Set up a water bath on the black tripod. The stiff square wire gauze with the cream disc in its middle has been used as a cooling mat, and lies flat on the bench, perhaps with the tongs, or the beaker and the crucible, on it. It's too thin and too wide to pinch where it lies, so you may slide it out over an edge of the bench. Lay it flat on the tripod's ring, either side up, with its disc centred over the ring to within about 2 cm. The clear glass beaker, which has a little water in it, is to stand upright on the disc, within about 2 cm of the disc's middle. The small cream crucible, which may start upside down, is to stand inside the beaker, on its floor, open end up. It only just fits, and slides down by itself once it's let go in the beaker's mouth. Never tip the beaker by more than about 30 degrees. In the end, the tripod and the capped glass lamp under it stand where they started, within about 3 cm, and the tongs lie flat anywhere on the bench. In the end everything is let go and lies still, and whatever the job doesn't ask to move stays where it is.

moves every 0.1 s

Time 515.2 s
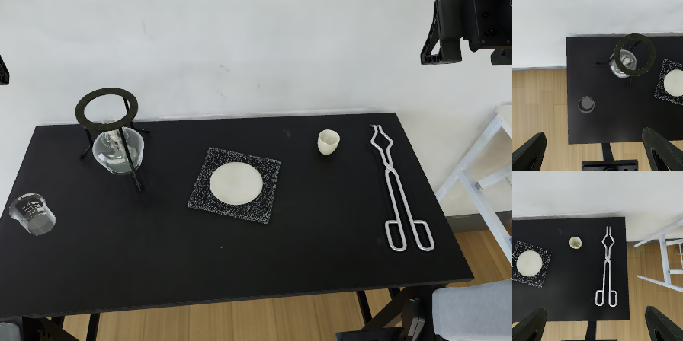C552 R569563349494587550600502508092 L421568334496589545599499510092

L508502503500501500500
L516505506501502500500
L536510513502505500500
L551512518504506500500
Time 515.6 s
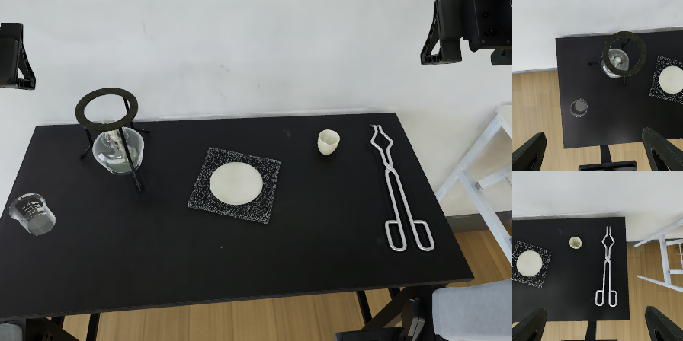C552 R569563349494587550600502508092 L429572338500590544600499503092

L562513519505505499495
L563514519506503499495
L563514520506502499494
L563515521505502499500
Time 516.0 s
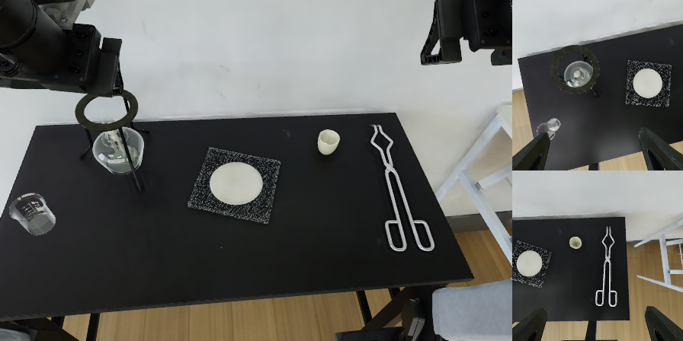C552 R569563349494587550600502508092 L453578345507587549599498489086

L563518524504502499500
L563522525503502499500
L563523525503503499495
L563521525503504499495
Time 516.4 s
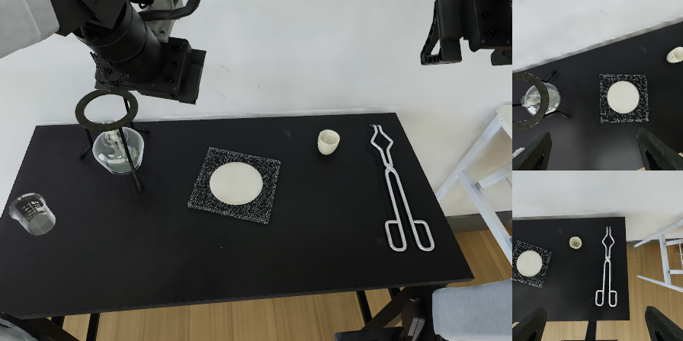C552 R569563349494587550600502508092 L477586353513585551598498479081

L564520525503504500495
L566516527505505499500
L569508530507505498495
L570505530508506497500
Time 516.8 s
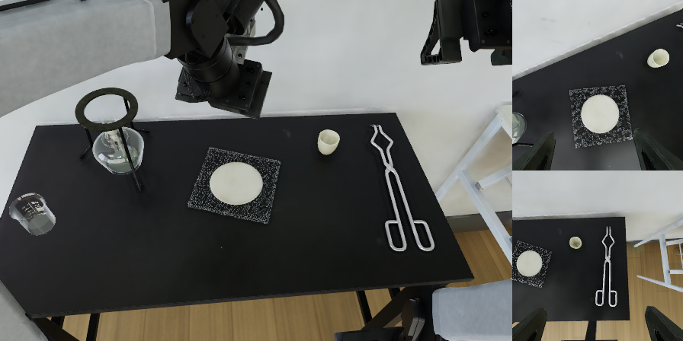C552 R569563349494587550600502508092 L499596360517585550595499469075

L571506531508506497500
L571508530508507497500
L572508531507507497495
L572508530507508497495
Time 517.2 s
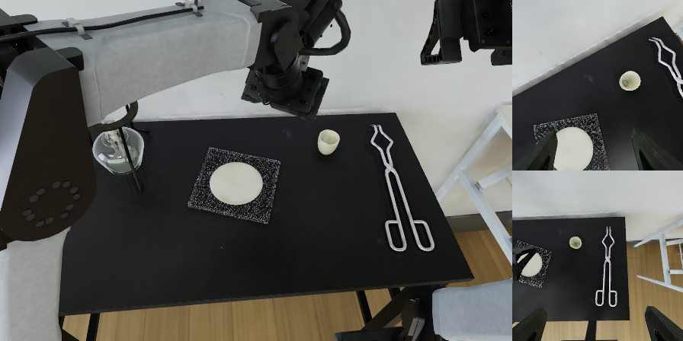C552 R569563349494587550600502508092 L523603369523583551592499460071

L567510528507508497495
L561513525507507498500
L547519520506506498500
L536524515506505499500
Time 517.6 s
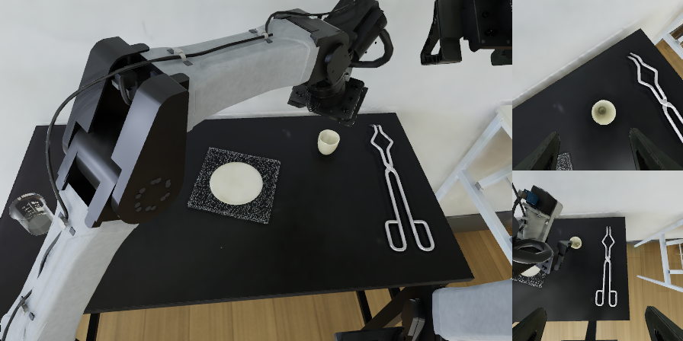C552 R569563349494587550600502508092 L541612375528580552589499454068

L521529510505503499500
L513531507504502499500
L505528502
L501528499
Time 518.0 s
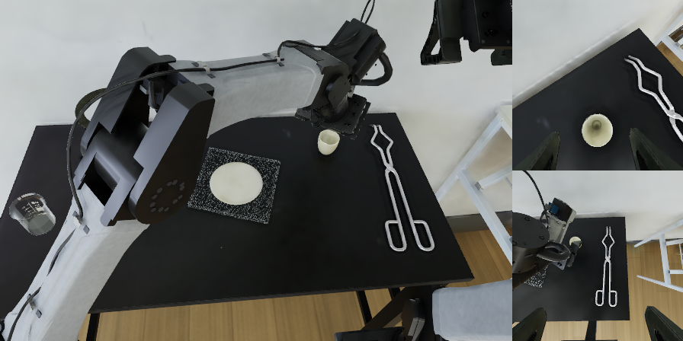C552 R569563349494587550600502508092 L544621378531578554588498452068

L501519500
L502511500
L502506501
L503505501
L503505501
L502505501
L503505501
L502505501
L502505501
L503505501
L502505501
L503505501
L503505501
L502505501
L502505501
L503505501
L502505501
L502505501
L503505501
L503505501
L502505501
L503505501
L503505501
L502505501
L502505501
L503511500
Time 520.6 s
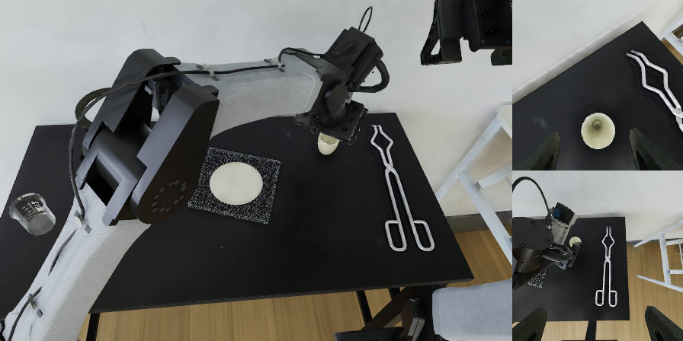C552 R569564349494587550600502508092 L544623377531578554588498452068

L504517500
L504528498
L504537497
L502538496500501503493
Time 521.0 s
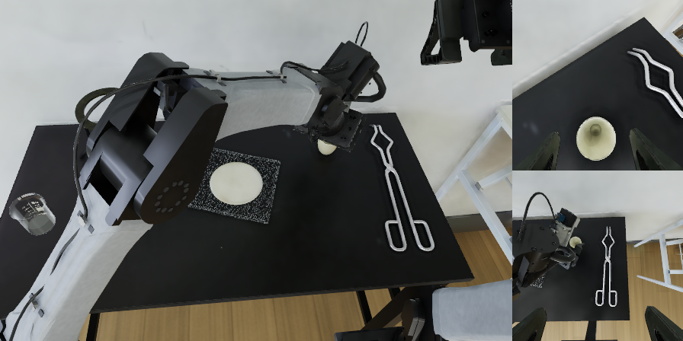C552 R569564349494587550600502508092 L545630377532578555588498452066

L501534497500500503493
L501520499
L502510500
L502505500
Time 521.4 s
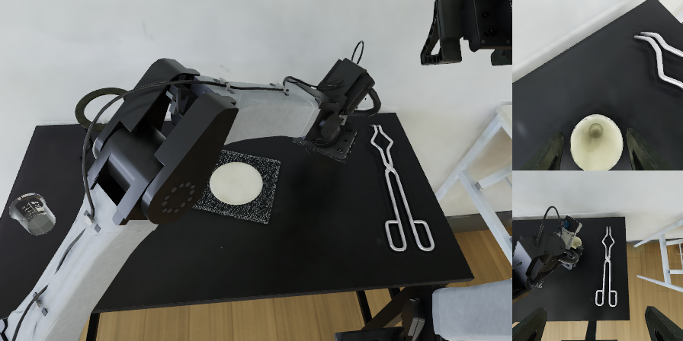C552 R569564349494587550600502508092 L545635377531578554588499452061

L502505500
L502505500
L502504500
L503504500
L503504500
L503504500
L503504500
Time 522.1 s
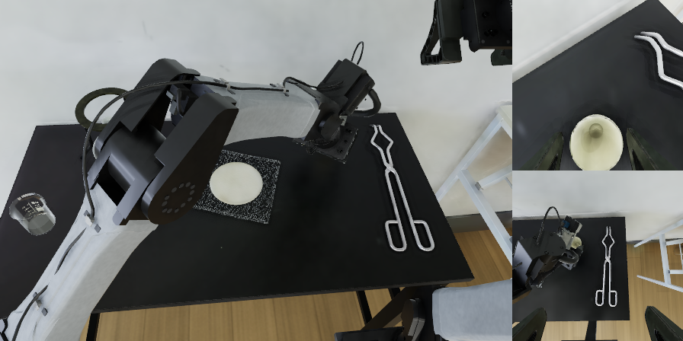C552 R569564349494587550600502508092 L545635377531578554588499452061

L502504500
L502504500
L501504500
L500503501
L500503501
L500502501
L500502501
L500502501
L500502501
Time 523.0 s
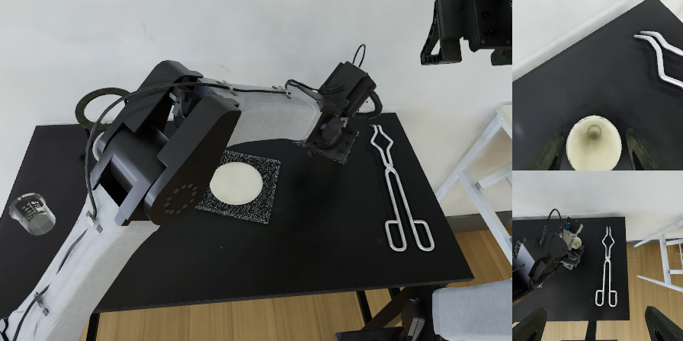C552 R569564349494587550600502508092 L545636377530578555588500452061

hold
hold
hold
hold
L501500500500501500473
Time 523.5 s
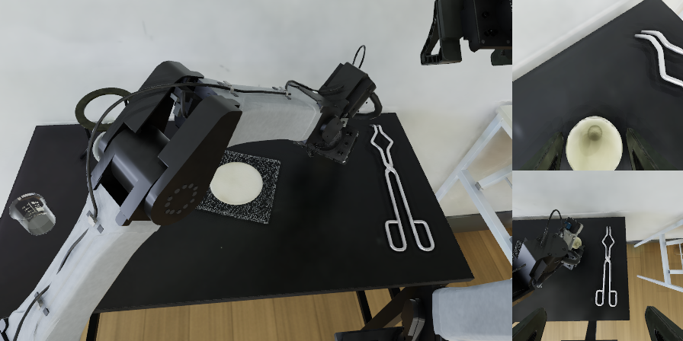C552 R569564349494587550600502508092 L545636377530578555588500452054

L501500500500501500473
L500500500500500500487
L500500500500500500493
L500500500499500500493
L500500499499500500493
L501490500
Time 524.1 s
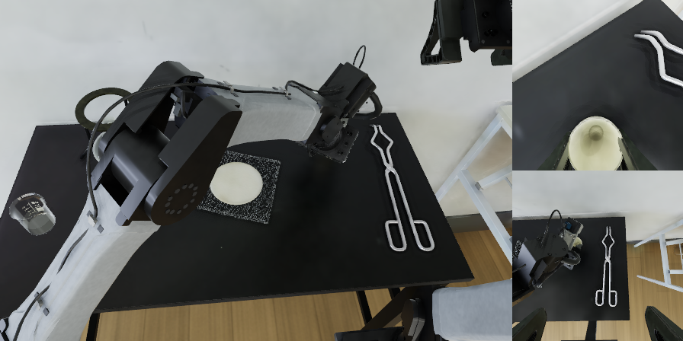C552 R569564349494587550600502508092 L545636377530578555588500452041

L501481500
L501456500
L503431502
L495410500504498495490
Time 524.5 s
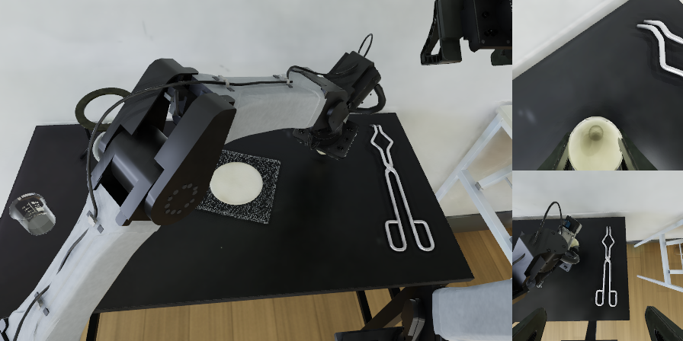C552 R569564349494587550600502508092 L543631375525583550587503452041

L486399497507496492490
L461414485507492493490
L443429478507488492490
L428453469505485494490
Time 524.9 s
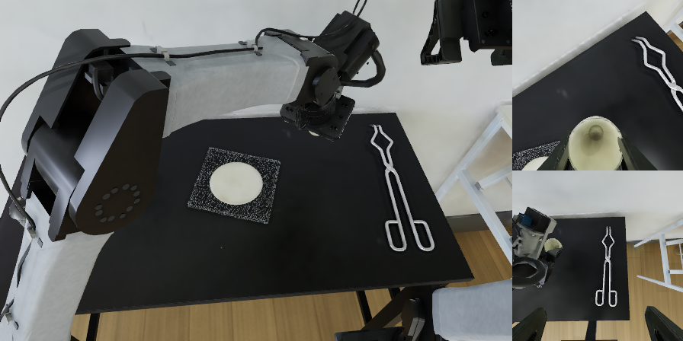C552 R569564349494587550600502508092 L532613367525580554589503455041

L422470470503483495490
L419478471502482496490
L420478471503482495490
L421476471504482495490
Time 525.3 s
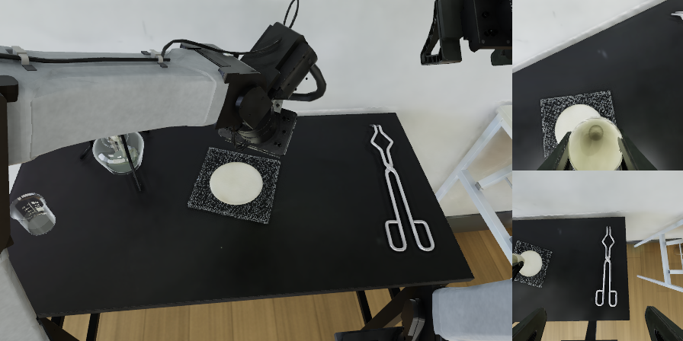C552 R569564349494587549600502508092 L507611355516581557595504469041

L422476471505483495490
L422478471505483495490
L422482470504483496490
L421486471503483496490
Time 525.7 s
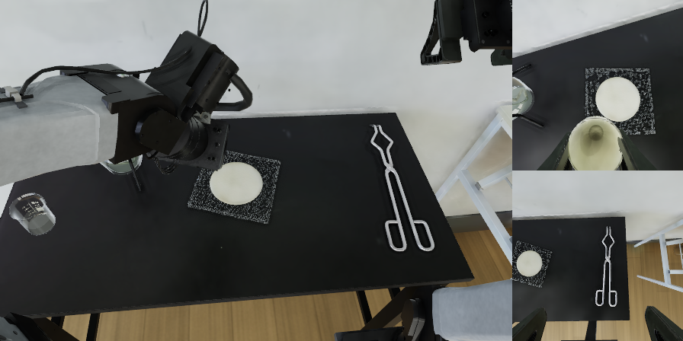C552 R569564349494587549600502508092 L481607345508579561599503484041

L420489471502483497490
L420491473502484497490
L422492475502486497490
L424494478501489497490
